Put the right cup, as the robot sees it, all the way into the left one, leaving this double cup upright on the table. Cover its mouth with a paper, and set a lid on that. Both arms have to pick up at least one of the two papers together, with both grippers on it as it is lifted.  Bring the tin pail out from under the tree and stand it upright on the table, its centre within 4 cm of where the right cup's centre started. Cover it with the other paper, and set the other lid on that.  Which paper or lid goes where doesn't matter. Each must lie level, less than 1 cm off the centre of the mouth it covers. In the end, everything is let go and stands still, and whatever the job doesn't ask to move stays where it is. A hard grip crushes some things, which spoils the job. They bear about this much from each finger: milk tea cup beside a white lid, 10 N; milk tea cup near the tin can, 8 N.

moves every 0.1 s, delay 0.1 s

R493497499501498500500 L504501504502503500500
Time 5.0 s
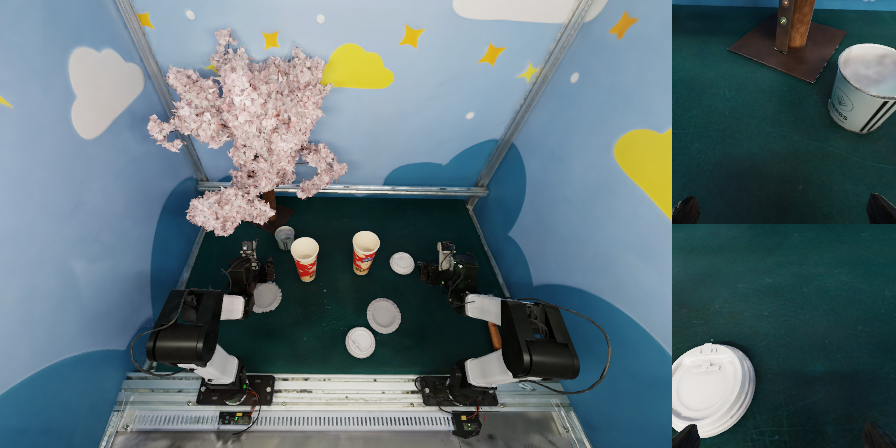C551 R589706378487556582599508510092 L436708380497548588600499504092

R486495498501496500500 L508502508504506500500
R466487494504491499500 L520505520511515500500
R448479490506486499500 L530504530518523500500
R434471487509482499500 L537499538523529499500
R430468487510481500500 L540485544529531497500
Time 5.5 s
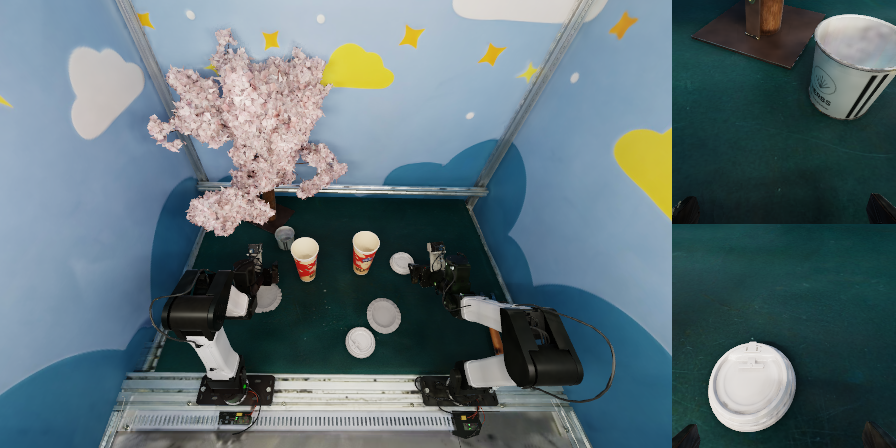C551 R576702376478553582597507522092 L441717383509547588600497491092

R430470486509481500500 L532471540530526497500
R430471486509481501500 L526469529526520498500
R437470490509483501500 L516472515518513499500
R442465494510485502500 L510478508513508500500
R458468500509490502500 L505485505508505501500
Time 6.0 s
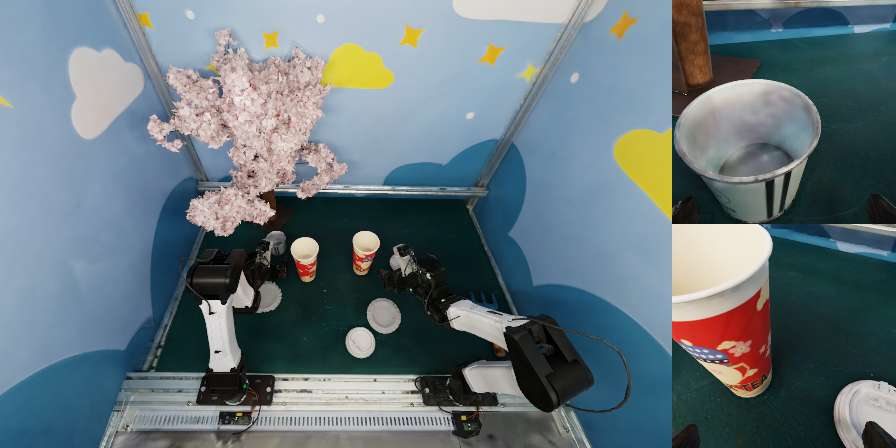C551 R547694369453546576586504551092 L450716394533526591594496467092

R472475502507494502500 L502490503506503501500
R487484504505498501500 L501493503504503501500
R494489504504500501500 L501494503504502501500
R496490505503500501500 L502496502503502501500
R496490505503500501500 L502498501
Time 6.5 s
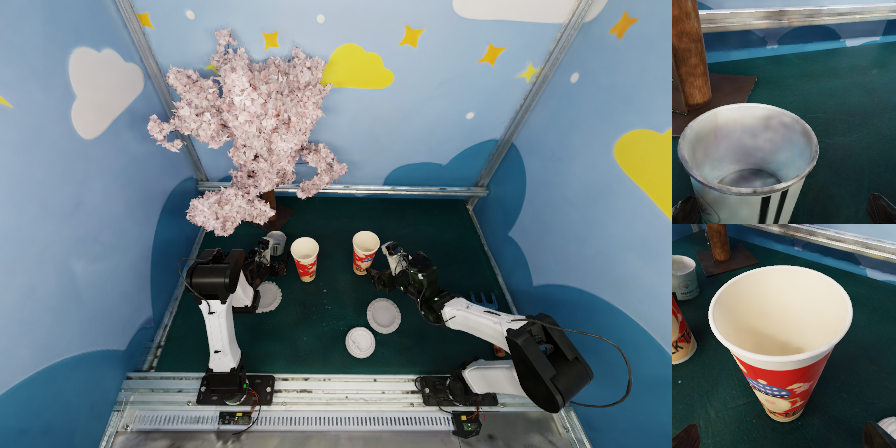C551 R538689368447542574582502557092 L451713395535522591593498464092

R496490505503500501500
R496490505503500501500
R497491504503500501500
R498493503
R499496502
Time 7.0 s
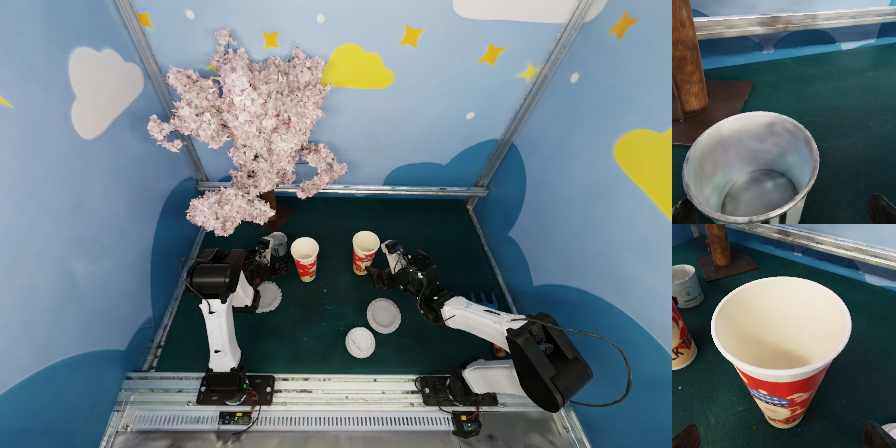C551 R538687369447540575582502557092 L452712395537521591593499463092

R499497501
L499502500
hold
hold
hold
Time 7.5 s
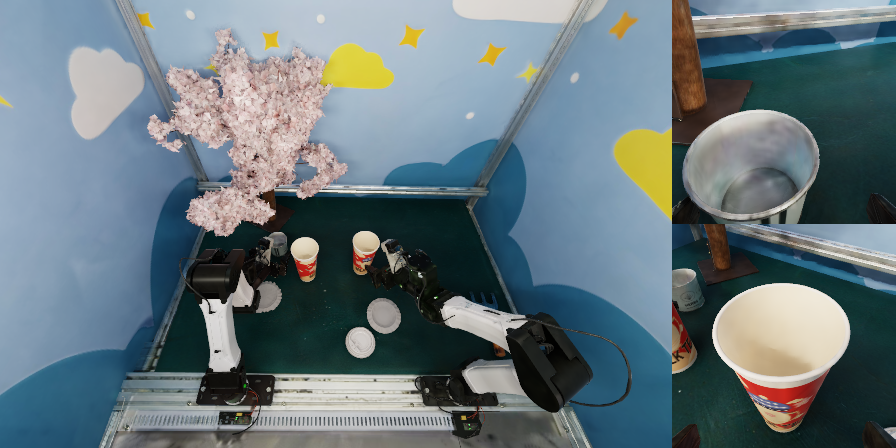C551 R537687369447539575582502557092 L452712395537521591593499462092

hold
R497501504 L497500501
R494502508 L495501501
R489504516 L492501502
R486505522 L488502504
R485503524 L491502509
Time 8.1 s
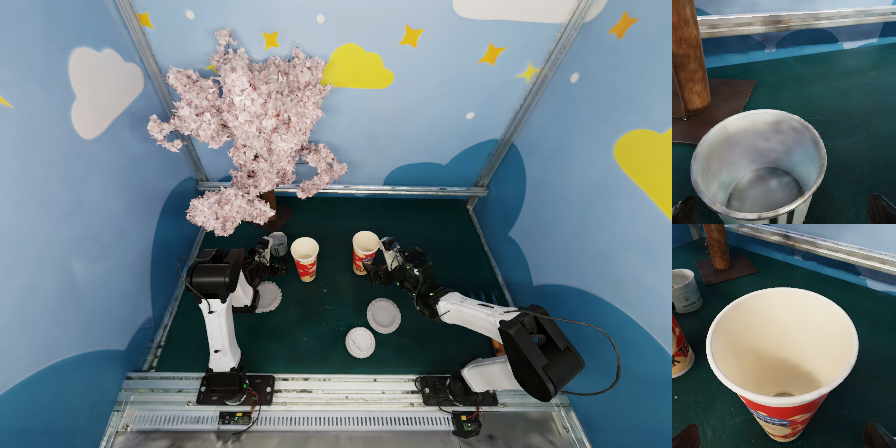C551 R535688373447540575582501557092 L450712396536521591593499464092

R485501522 L497504512
R486499519 L505505516
R487499518 L508506517
R491500514 L508506514
R494501511 L508507510
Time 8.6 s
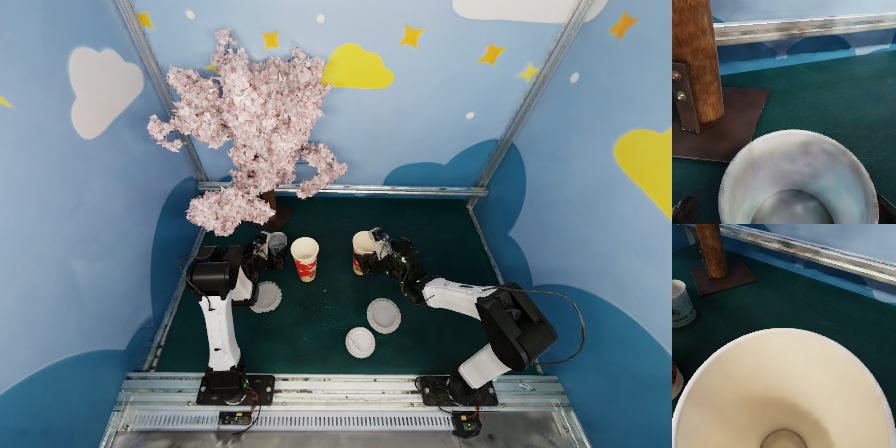C551 R529688382447539575582501558092 L448712402535519592593500464092

R497502505 L505507505497500500500
R499503502 L503507501
R500504500 L502505500
R500504499 L501504500
R500504499 L502504500
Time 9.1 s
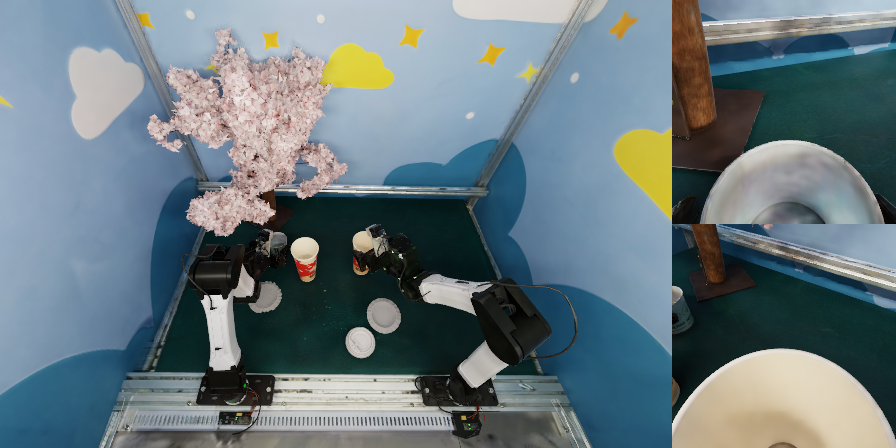C551 R528688384447538575582501558092 L450713404536519591593500464092

R500504499 L501504500
R501504500 L501503500
R501503500 L501502500
R501502500
hold
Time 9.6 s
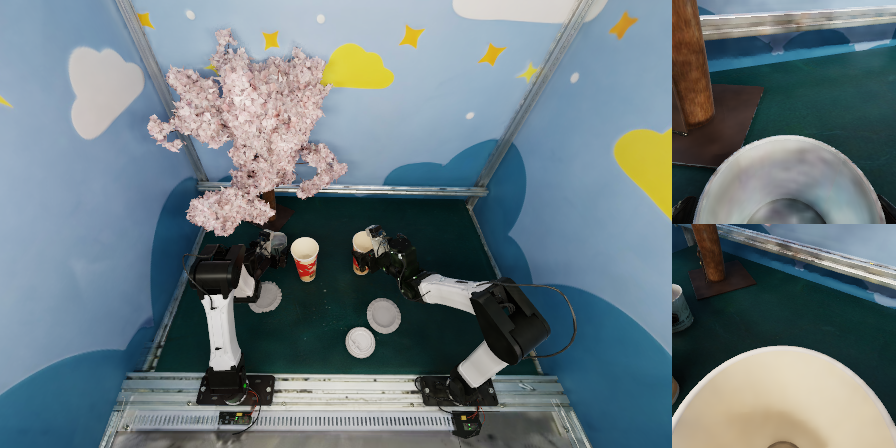C551 R527688384447539575582501558092 L450714404536521591593499464092

hold
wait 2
R501501500499500500491 L499500500500500500469
R501501499500500500491 L500500500500501500469
R500501499500500500495 L500500500500500500484
L500500500500500500493
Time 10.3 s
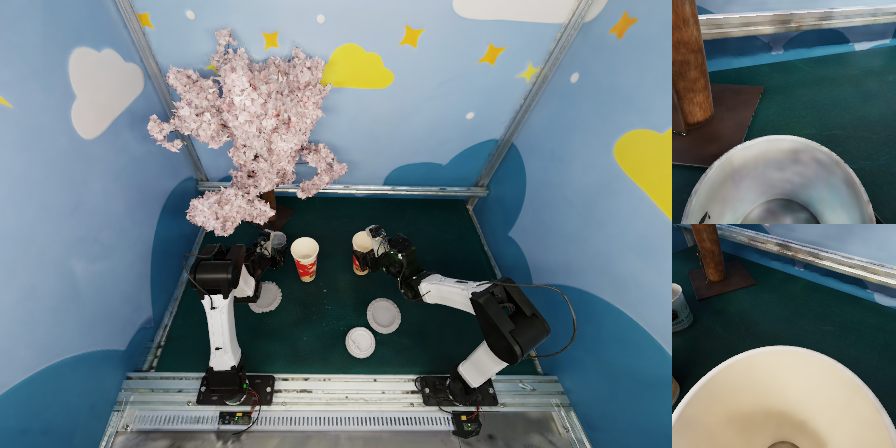C551 R527688384447539575582501557084 L450714404536521591593499464068

L499500500500500500493
L500500499500500500493
R501496500 L500500499
R501491499
R500479499 L500497498
R499467499 L501494497
R491449498501499500500 L502491496
R484438496501498501500 L503488495
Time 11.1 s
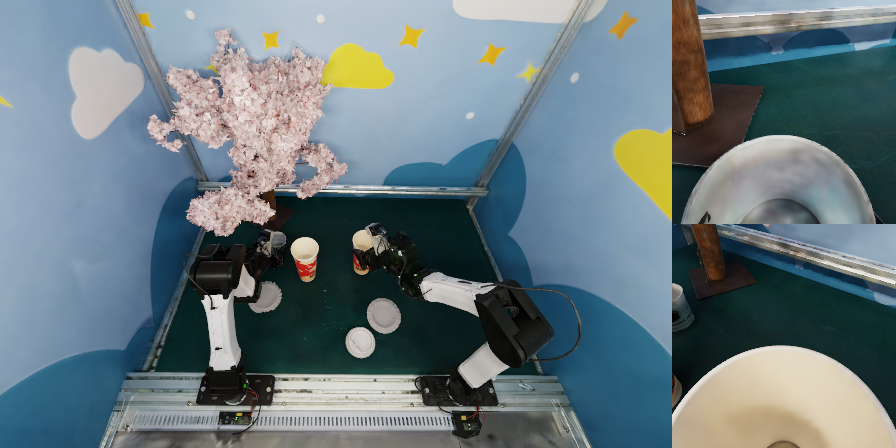C551 R527687384447541575582501557084 L450714404536521591593499464068

R473433492501497500500 L503488495
R467436489499496499500 L503489497
R465440487497497498500 L502489498
R465442487497497498500 L501489499
R464448487496498497500 L501489499
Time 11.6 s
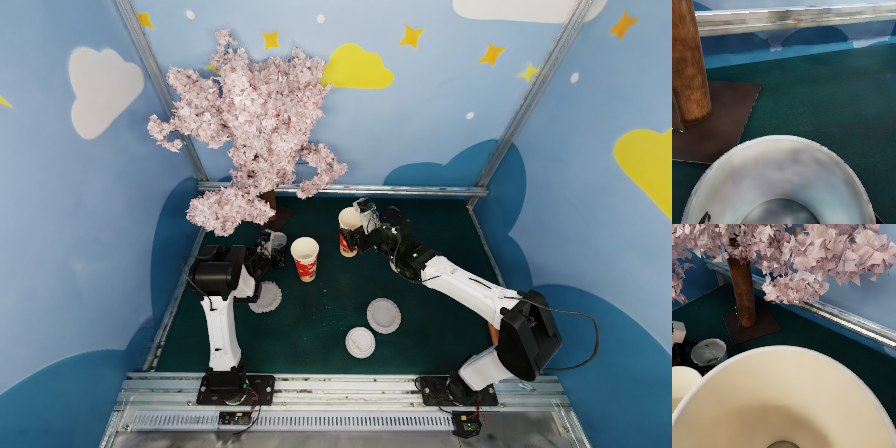C551 R513655383441534573578501563084 L451714403536523591593499464068

R462455489495498496500 L501489499
R455472489494498495500 L501489499
R450482488494499495500 L501490500
R447500488494499495500 L500494500
R446512489495500495500 L500498500
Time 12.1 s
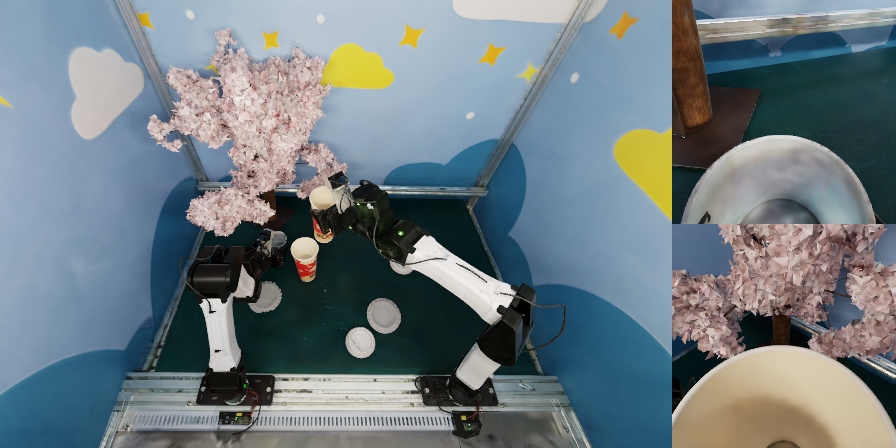C551 R492634379436534569574502567084 L451711403536522591593499464068

R462517493496501496500
R476514497498502497500
R492505500499503498500
R499495502
R502491502
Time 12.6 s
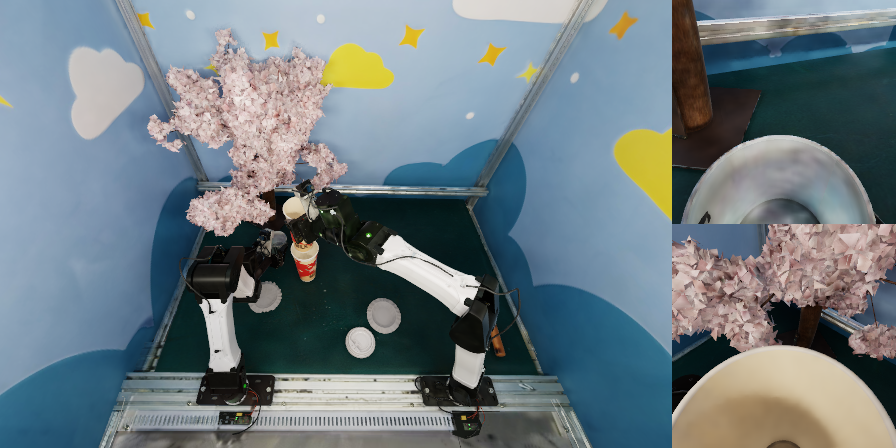C551 R477640376436540566572502569084 L451711403535522591593499464068

R502494502
R501496501
R501497501
R500498500
hold
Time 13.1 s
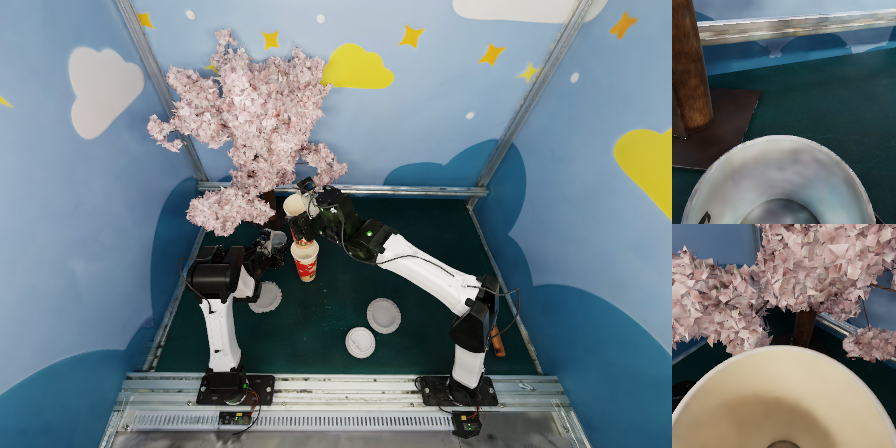C551 R478638376438539568574501567084 L451711403535522591593499464068

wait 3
R499503500
R499505499
R498512499
R498519499
R498531499
R499534499
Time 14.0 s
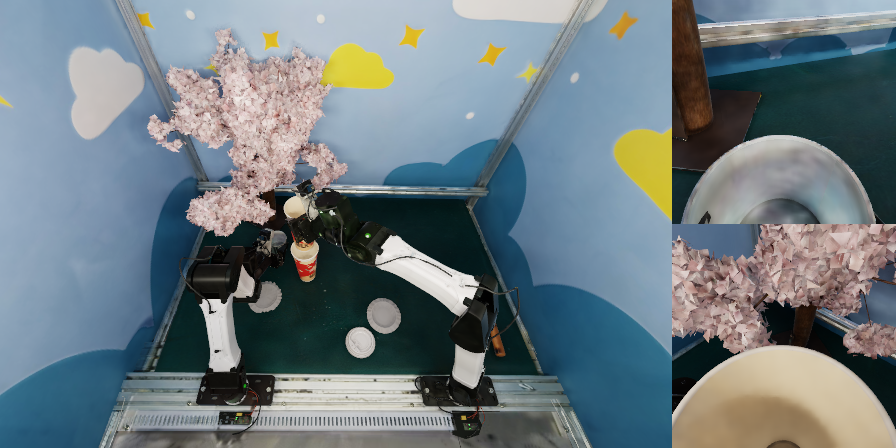C551 R478643377439541568574501567084 L451711403536521591593500464068

R499536499502499502500
R500533499503500504500
R499532500504500505500
R499529500505500506500
R498525501505499507500
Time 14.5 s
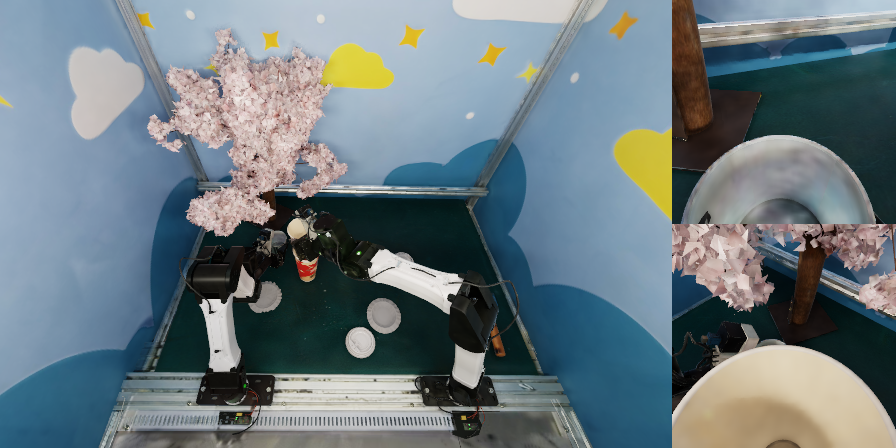C551 R478663376441546566574500567084 L451711403536521591593500464068

R497525501505499506500
R497520502504499505500
R497519502503499504500
R498514501502499503500
R499511500502499502500
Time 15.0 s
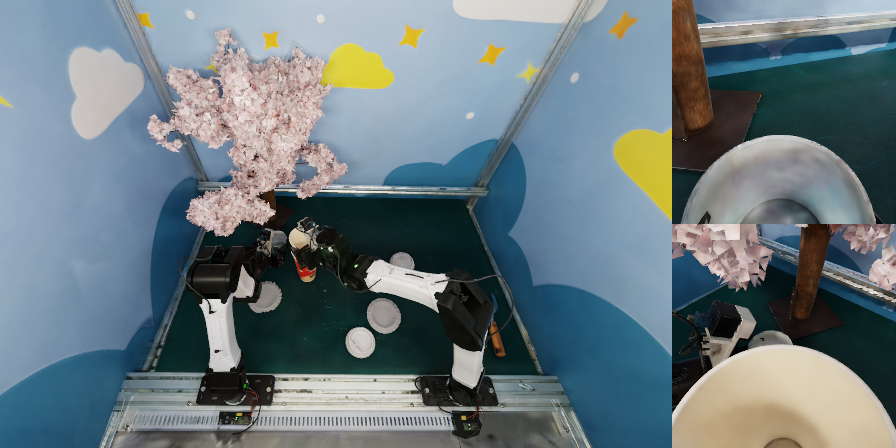C551 R478674376439541568574501567084 L451711403536521591593500464068

R500507500
R500506499
R501506499
R501507499
R501508498
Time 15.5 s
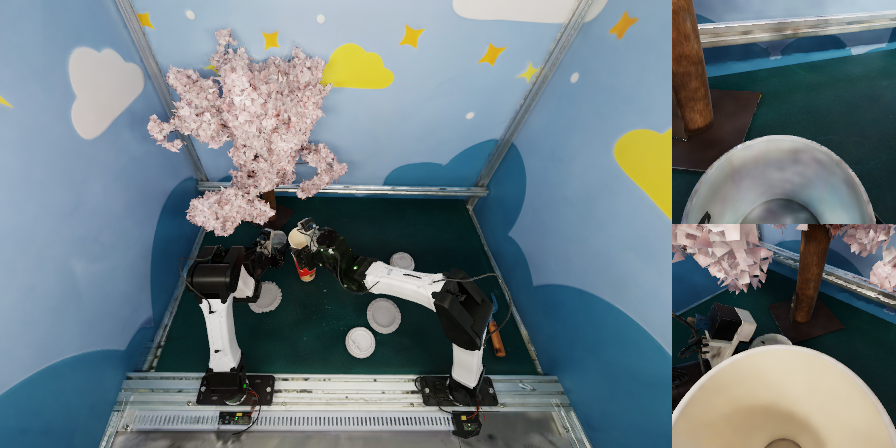C551 R478674377438539568574501567084 L451711403536521591593500464068

R501508498
R501507498
R500504499
hold
hold
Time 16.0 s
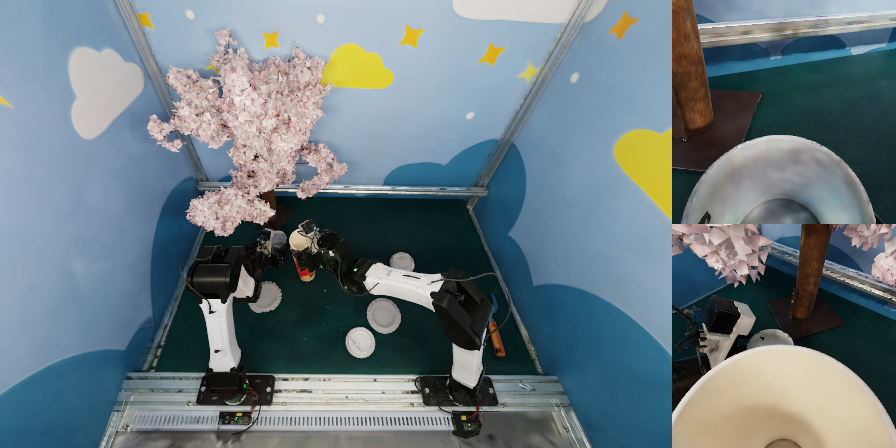C551 R478676376438539568574501567084 L451711403536521591593500464068

hold
hold
hold
R500500500500500500508
R501501500500500500508
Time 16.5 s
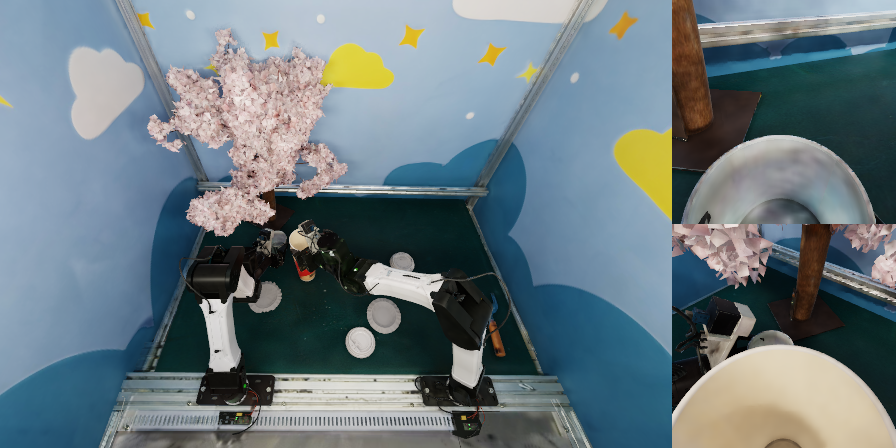C551 R478676376438539568574501567085 L451711403536521591593500464068

R501500500500500500505
hold
hold
hold
L501499493500503500490
L502498486500505500490
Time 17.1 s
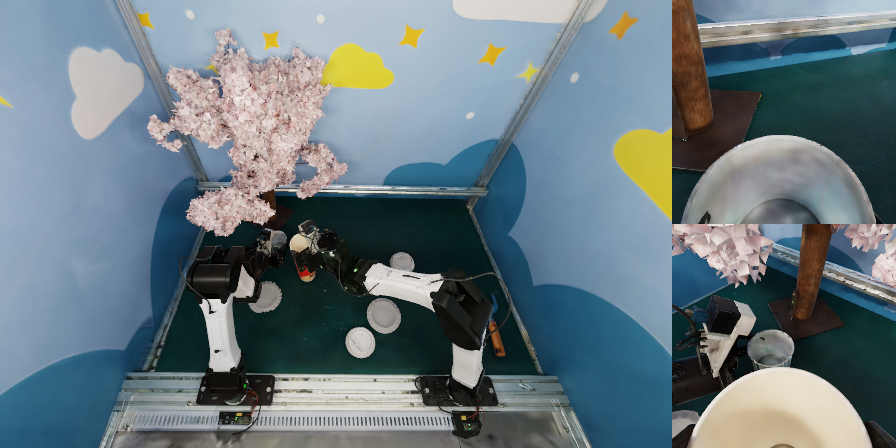C551 R478676376438539568574501567091 L451711403536521591593500464068

R502498497 L505493466500512500504
R505496494 L509484450502518500500
R511491488 L511479436504524500490
R516483482 L515478431506528501490
R522470475 L523482429506531501504
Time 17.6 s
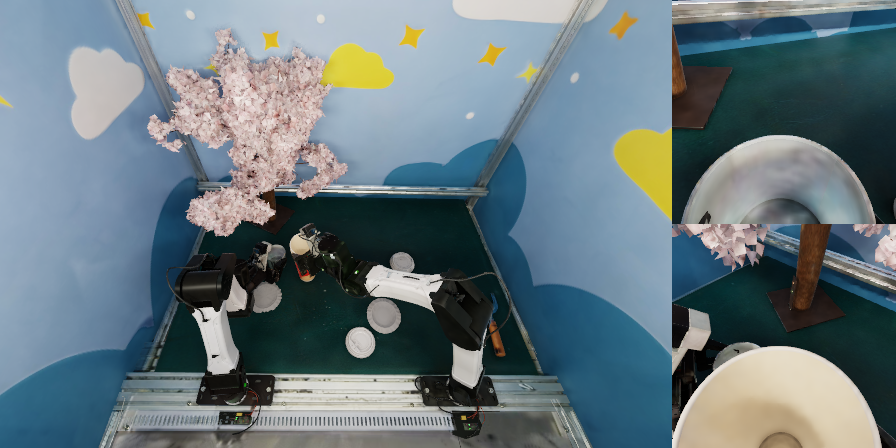C551 R480680375439542567574500567091 L452712385548526584587495451068

R526462470501501503500 L530484427507533501500
R536471467497506502500 L543488432506535501490
R545486466492511500500 L552492437504535500490
R558511467484518497500 L562493450503530500504
R566528469478523496500 L569495459502526499500
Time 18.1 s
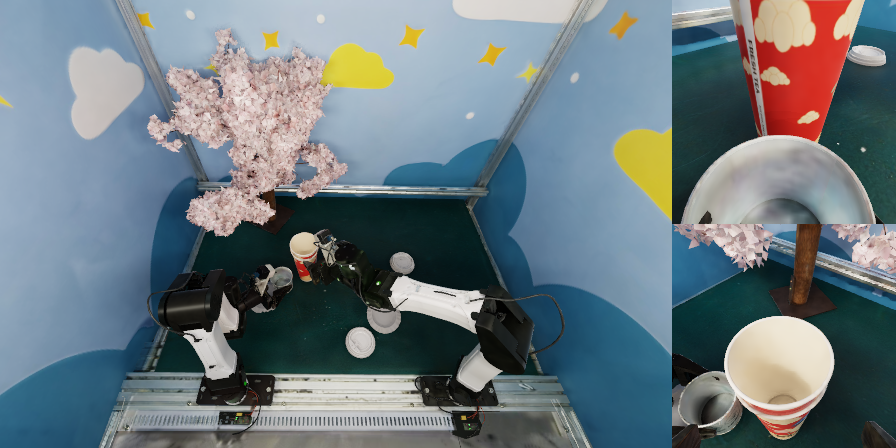C551 R492672362440542568576503565091 L465707360575522562564498423068

R572540471474527496500 L568495476501514499490
R576545471472529497500 L560492495502502499490
R576546470472529500500 L553494514501488499504
R577545470472529502500 L548494529500478499500
R577544470473529504500 L547494544501470499490
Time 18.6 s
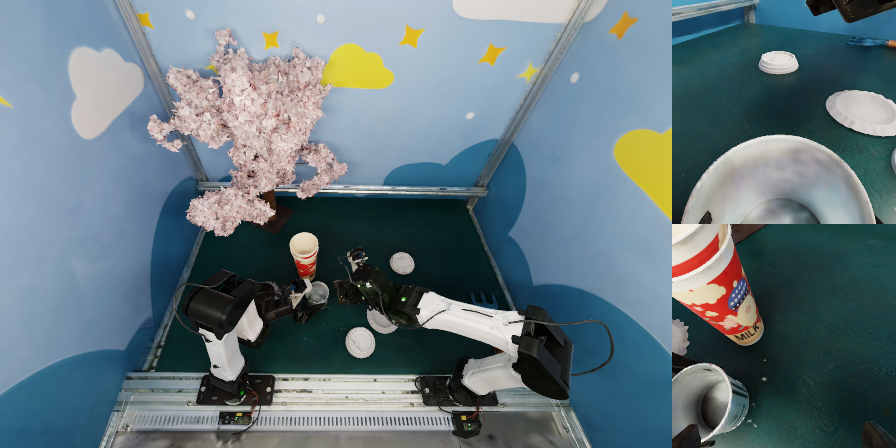C551 R516686350461566564591517538091 L495706348587522544545499411068

R576543470473528506500 L545495551501465498490
R572542467473525508500 L541501559499465499504
R570542466474524510500 L537507564497466500500
R561538467476520511500 L532511568496471501490
R553534468479517512500 L529516568496476502490
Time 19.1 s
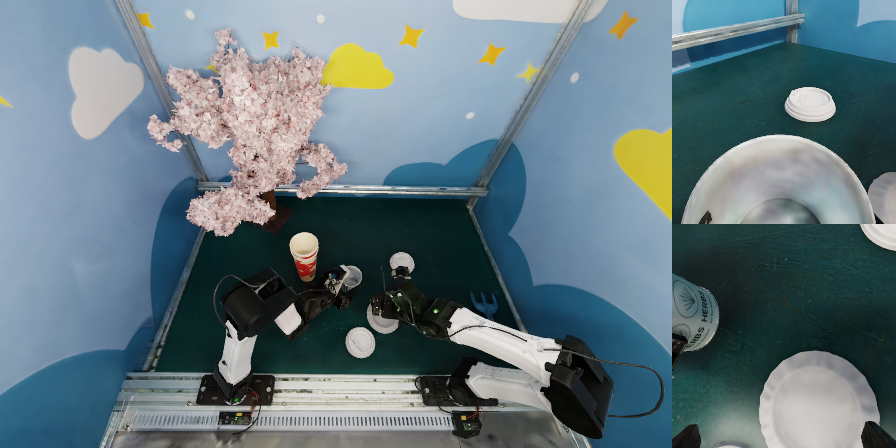C551 R546703340475581552595531499091 L520703364572517567568501427068

R535524475484511509500 L521523557495482503504
R521516480488507507500 L517528545495487504500
R508508487492502504500 L508529526495492504490
R503504491495501502500 L503528515496495503490
R503502493497501501500 L499522507497497502504
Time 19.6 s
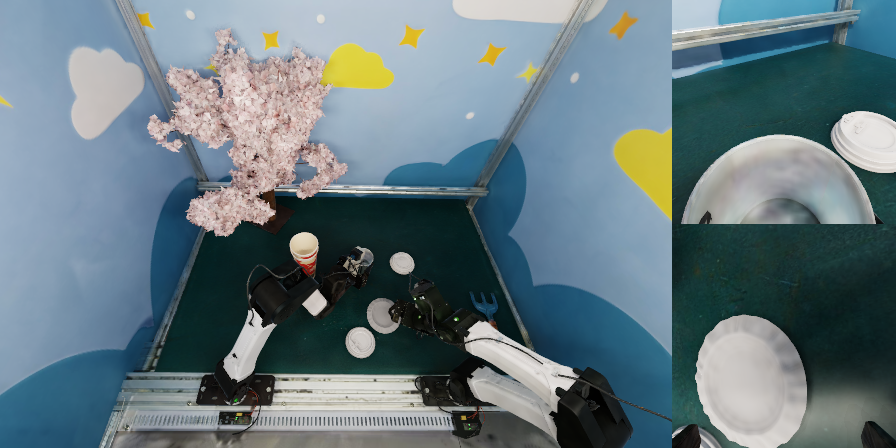C551 R558711333472586543590539481091 L529709383559519578580500440068

R503501494 L499516506
R504501495 L500506506500498499490
R504501495 L501500507
R504501496 L500499506501498499504
R504501497 L500499506
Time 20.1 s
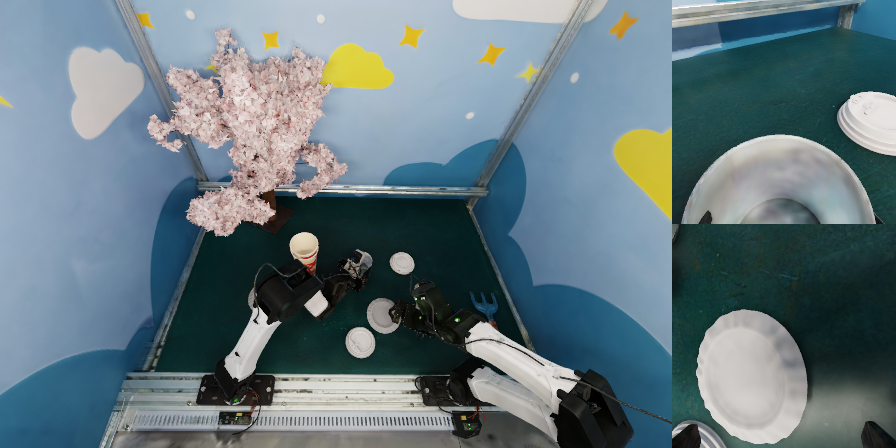C551 R558711333471586542590539480091 L529714383558522578580500440068

R503501498 L500499506501498499490
R502501499 L500499506
L500500505501499499504
L499500503
L500499502500499500490
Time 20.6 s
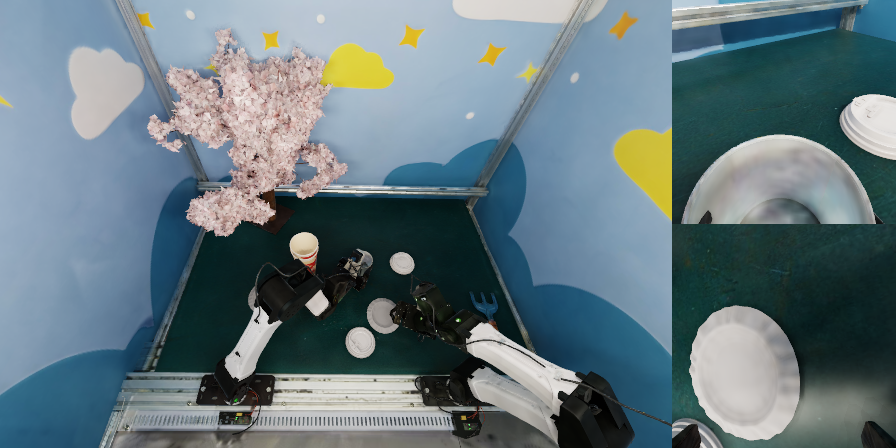C551 R558711332472587540590538479091 L529714384558521579581500441068

hold
L500500500500500500504
hold
L500501499499500500490
hold
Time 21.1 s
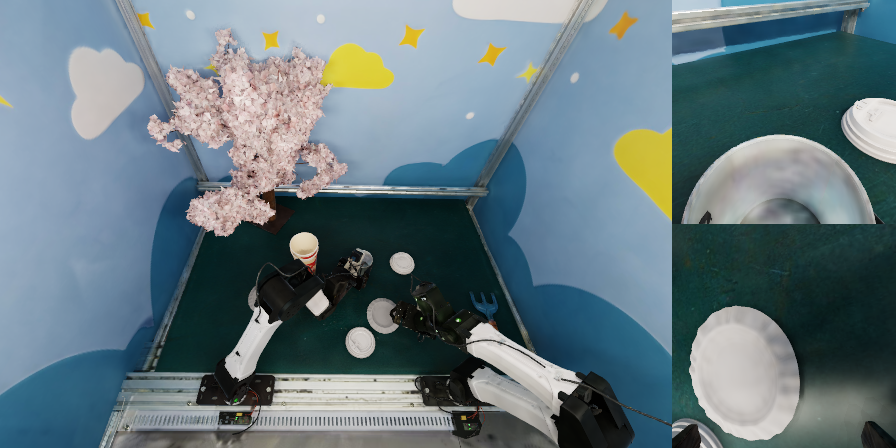C551 R558711332472587541590538479091 L530714384557521579581500442068

L500501499500500500524
L499501500500500501524
L499501500500500501517
hold
hold
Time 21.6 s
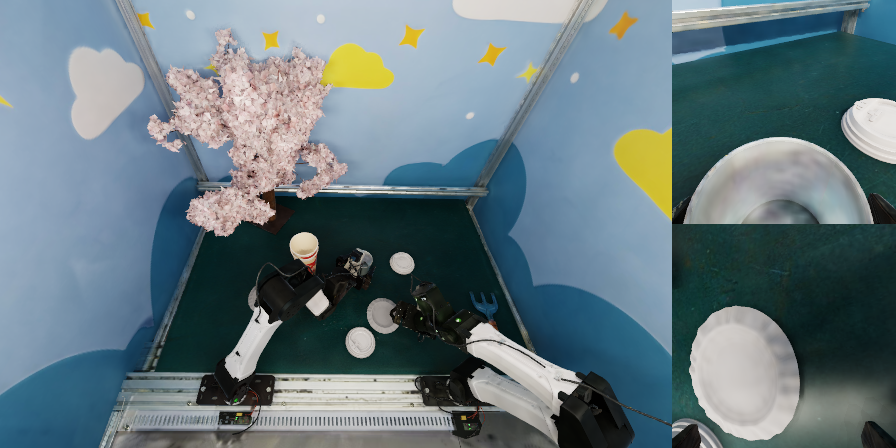C551 R558711332472587541590538479091 L529714384557521579581500442090

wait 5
L497498496
L494495492
L488488485
L484476480
L486466474500499498500
L489464470498498497500
L496476464489494498500
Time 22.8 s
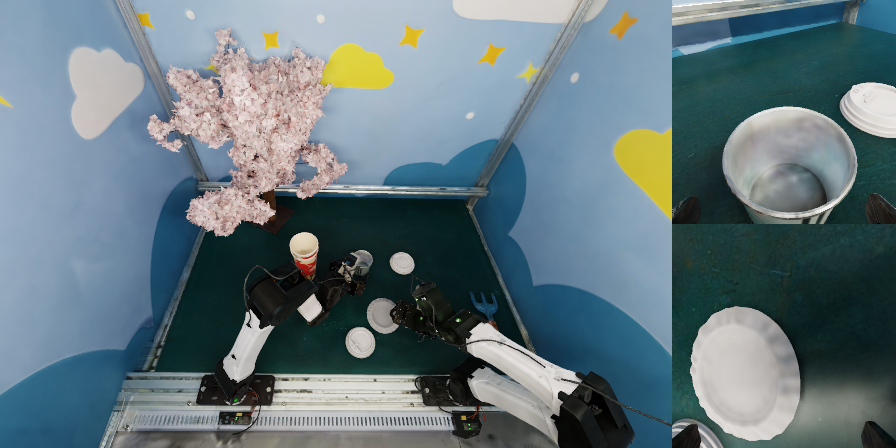C551 R558711332472587541590539479091 L524711377556524579582500442091

L499489460480491500500
L502502458471488500500
L500514457466486502500
L500523455460485502500
L501525452457485501500
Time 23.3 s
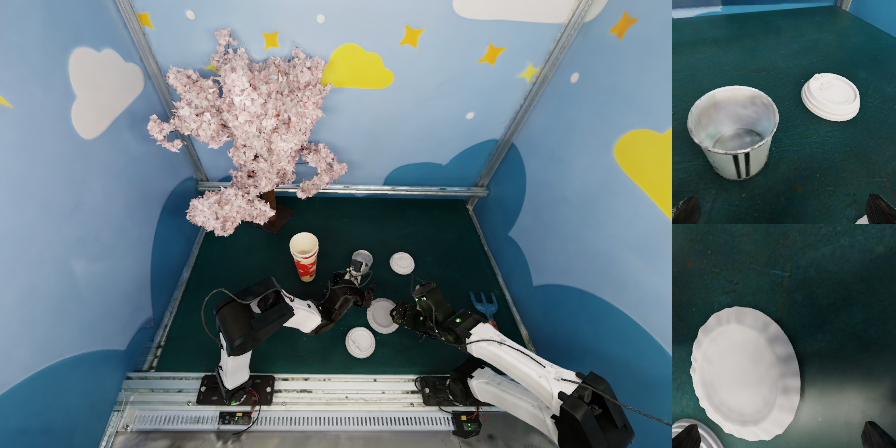C551 R558711332472587541590539479091 L528705361552542574585485449091

L500524450457486499500
L499522449459487498500
L498518458467490498500
L498512467475492498500
L497505480484495498500
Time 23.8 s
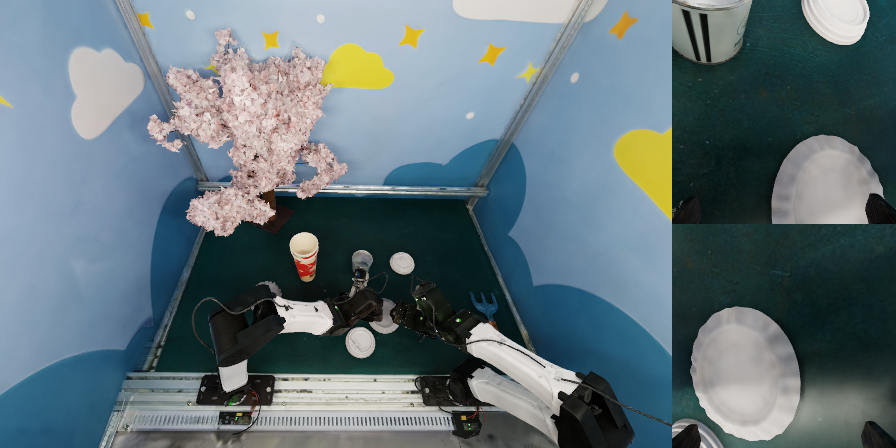C551 R558711332472587541590539479091 L531712345544569557590467470091

L499499488491497498500
L501495493495498498500
L502492496497499497500
L503491497498499497500
L504491497498500497500
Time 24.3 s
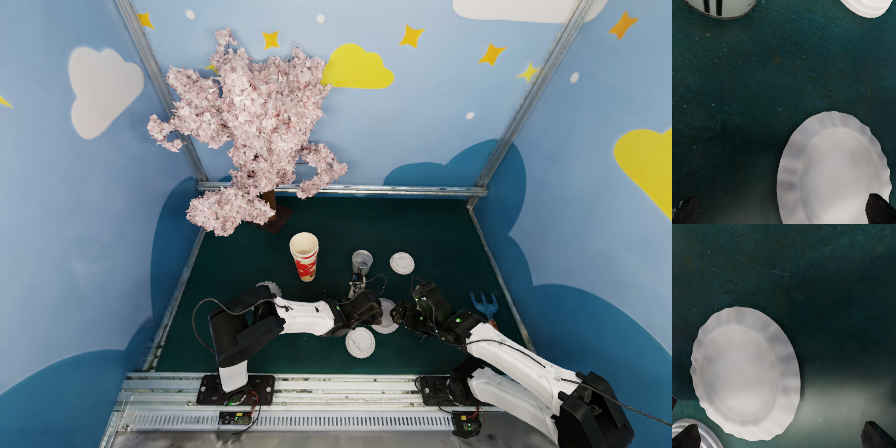C551 R558711332472587541590539479091 L529715341542576550591464479091

L503491498
L503492499
L501496499
hold
hold
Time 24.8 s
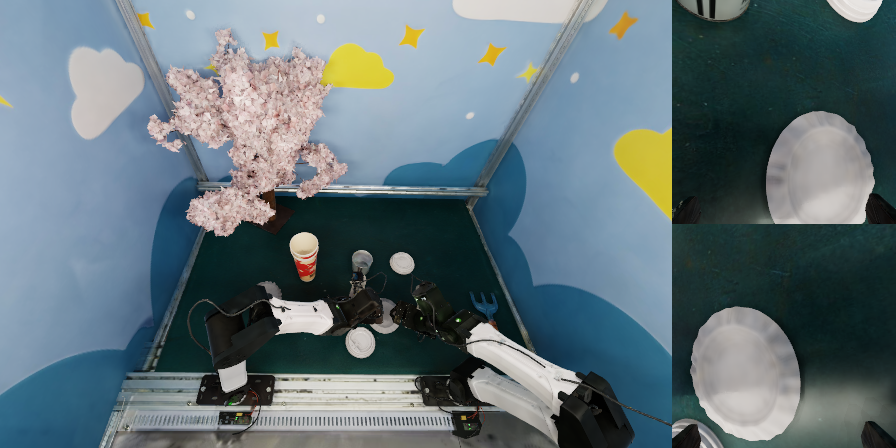C551 R558711332472587541590539479091 L530713340544576549590461479091

hold
hold
R499504503500500500460 L501504501501500501460
R499507505500500500460 L503507502501500501460
R499514510500500499460 L505514504500500500460
R498519513500500499471 L507520507500500500471
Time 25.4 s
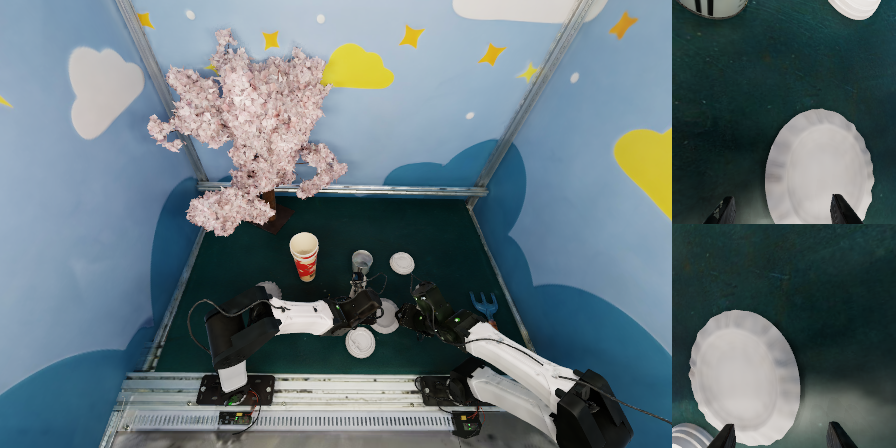C551 R559713333473587541590538478047 L530713340544576548590461479046

R497519512500499500481 L507525507500500501481
R496515510502498501495 L505525506500500501495
R495509508503498502500 L504520505
R494507505503497502500 L503516505
R495505503502497501500 L501515504
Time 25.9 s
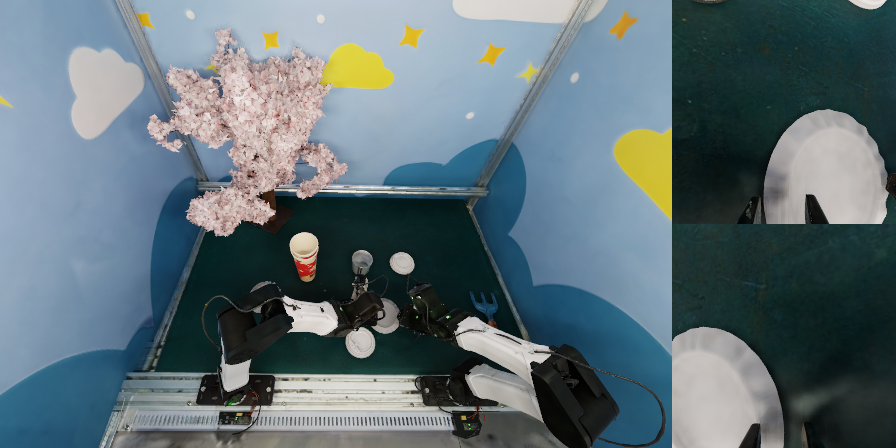C551 R559720335475588540590537476024 L532718341544576548590461479023

R496504502 L500516503
R497503500 L498516502
R497503499 L497516501
R498503498 L497515501
R498503498 L496515501
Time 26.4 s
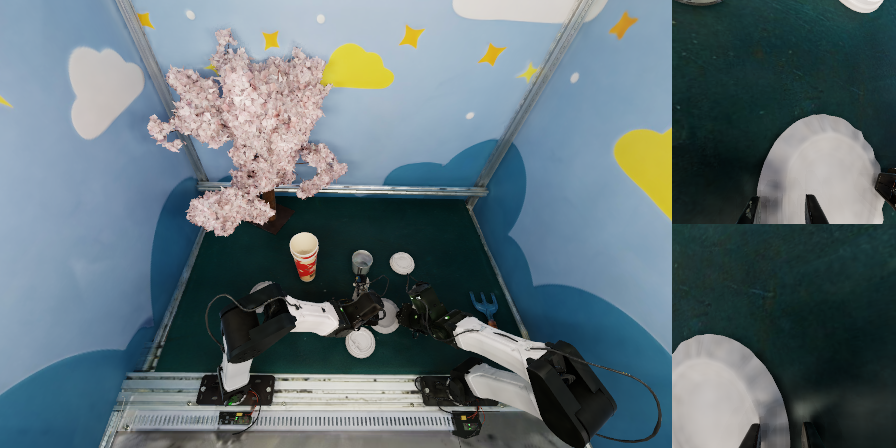C551 R558720337473587542589538477024 L534718341545575549589460479023

R498503497 L495515501
R499503497 L495515501
R499503497 L496513500
R500503497 L496509500
R500503497 L497505500
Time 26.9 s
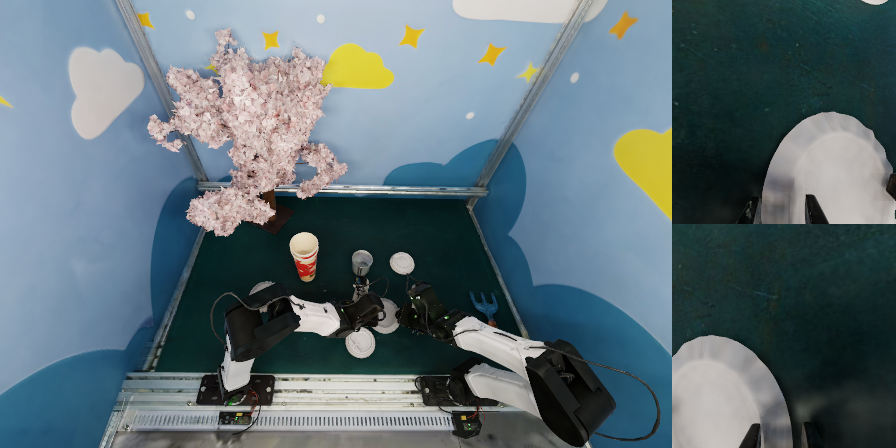C551 R558720337473586543590539479024 L534721341545575548589461479023

R501503497 L497503500
R501503497 L497503500
R501503496 L497503500
R502503496 L497503500
R502503497 L497503500
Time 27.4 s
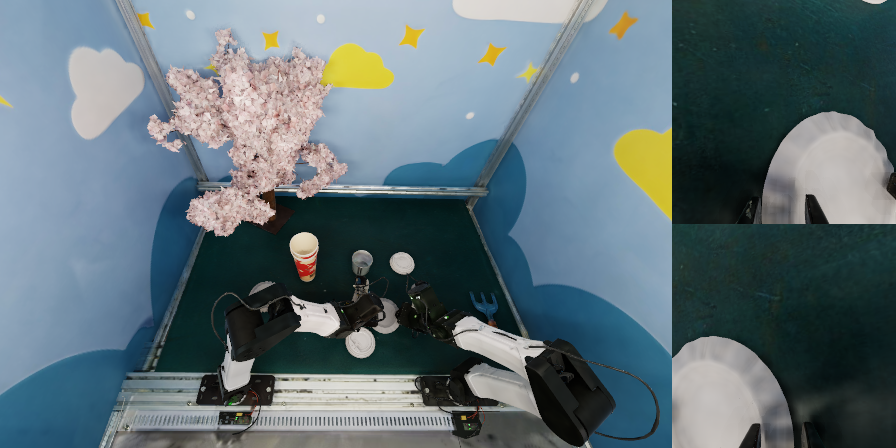C551 R558720337473586543590539479024 L534721341545575548589461478023

R502503496 L497503500
R501503496 L497503499
R501503496 L497503499
R502503497 L497503499
R502503497 L497503499
R501503497498500500477 L497503499500500501477
R501503496498500500477 L497503499500500501477
R502503496498501499490 L498502499499500501491
R503504496498501499492 L498503497499500502492
R503504496498501499492 L498503497499500502492
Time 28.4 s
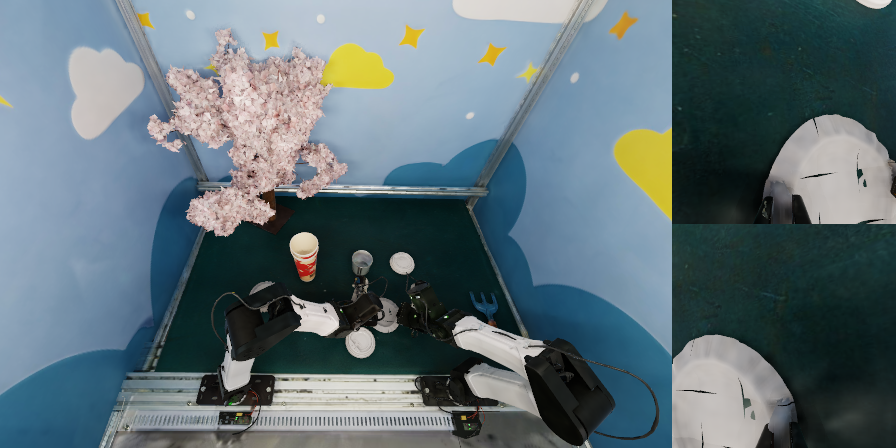C551 R557720337472586543590539480009 L533721342545575549589460479009

R503504496498501499492 L499502497
R503504495 L499502498
R503503496 L499502498
R503503496 L499502499
R502502497 L499501499
R501499497 L499498499
R501495497 L500494499
R499486498 L501486499
R498479499 L503477499
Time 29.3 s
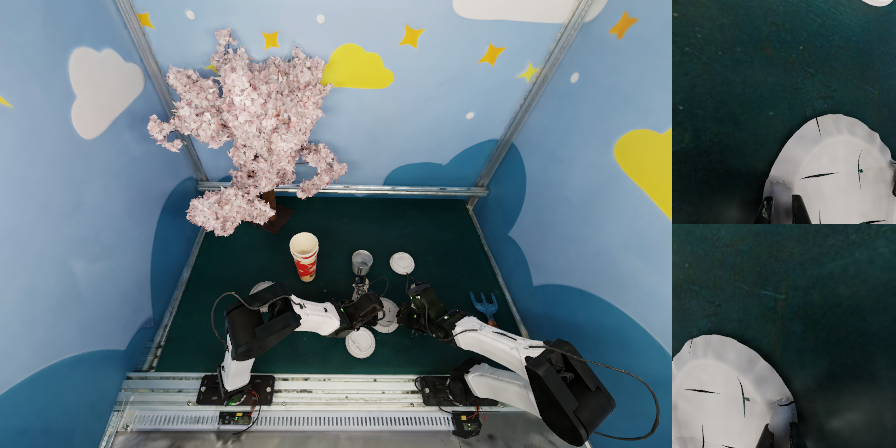C551 R557720337471586542589540479009 L533721342544576549590462479009

R498476502 L504474500
R498475506 L504471502501499497492
R497478509504501500492 L505473504502499495492
R497481512505501500492 L505474507503498494492
R498483513506501500492 L506474508504498494492
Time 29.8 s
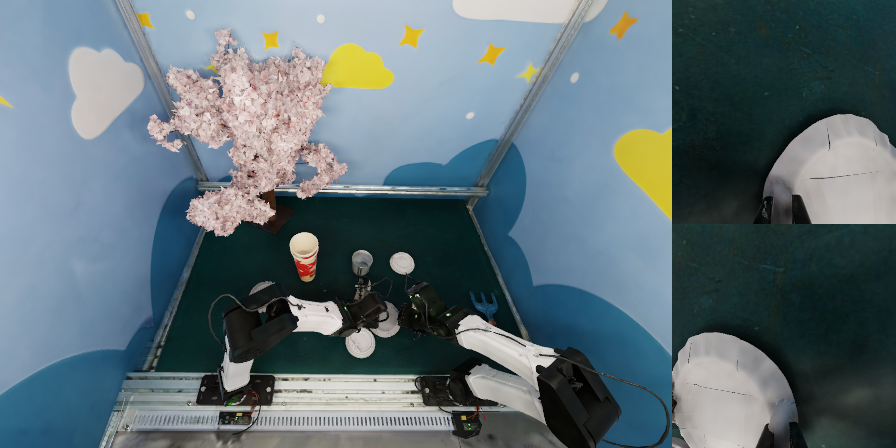C551 R557717333473589536590537477009 L533720339541580544591466478009

R498483514507501501492 L507474509505497493492
R497483515507501501492 L507474510505497493492
R497483515507501501492 L507474510505497493492
R497485514507501500492 L506476510505497493492
R498488512506501500492 L506481509505498494492
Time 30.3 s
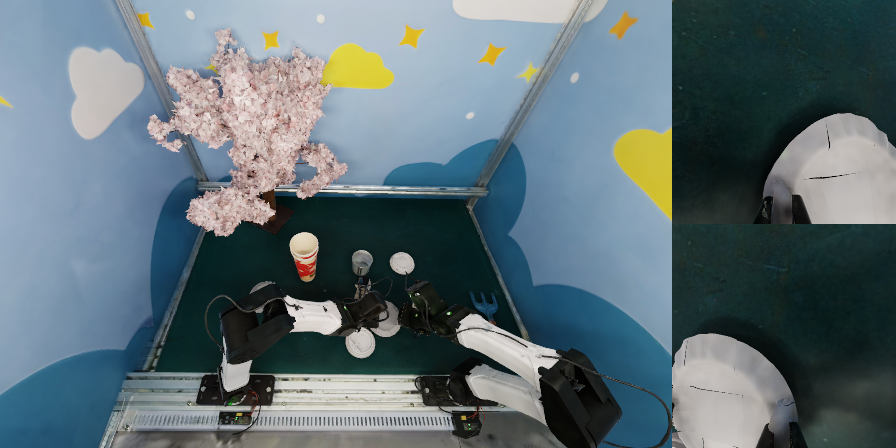C551 R557715334473589536590537477009 L533718339541579545591465478009

R498491510505501501492 L506488507503498495492
R498494508504500501492 L506493505502499497492
R497496505503500501492 L506496503
R496497504503499502492 L505497502
R496497504502499502492 L504499500
